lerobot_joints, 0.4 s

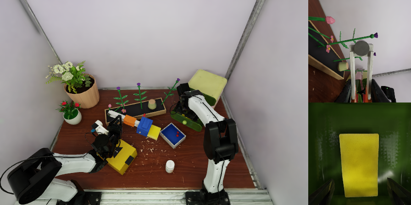R joints 13 109 91 -55 15 43, 419 -252 118, 28 -18 -94, -54 -84 1, 88. L joints -40 83 21 64 -32 -79, 339 128 196, 99 -16 1, -4 -18 98, 30. Camera -113 -69 877, 64 2 -77, 0 -100 -2
{"right_j1.pos": 12.6, "right_j2.pos": 108.6, "right_j3.pos": 91.3, "right_j4.pos": -55.0, "right_j5.pos": 14.7, "right_j6.pos": 42.6, "right_grip.pos": 99, "left_j1.pos": -40.2, "left_j2.pos": 82.5, "left_j3.pos": 20.9, "left_j4.pos": 63.5, "left_j5.pos": -31.7, "left_j6.pos": -78.8, "left_grip.pos": 34}

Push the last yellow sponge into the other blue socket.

{"right_j1.pos": 12.4, "right_j2.pos": 110.0, "right_j3.pos": 90.2, "right_j4.pos": -52.7, "right_j5.pos": 14.8, "right_j6.pos": 42.4, "right_grip.pos": 100, "left_j1.pos": -40.2, "left_j2.pos": 82.5, "left_j3.pos": 20.9, "left_j4.pos": 63.5, "left_j5.pos": -31.7, "left_j6.pos": -78.8, "left_grip.pos": 0}
